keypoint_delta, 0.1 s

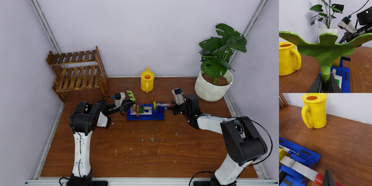R 192 778 550, -39 49 78, 90 1 44, 0. L -48 761 543, 94 -9 33, 33 -1 -95, 13. Camera 882, -1 78 63, 100 1 0

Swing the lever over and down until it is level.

R505514500504509497504509496 L500500500498500504501500496
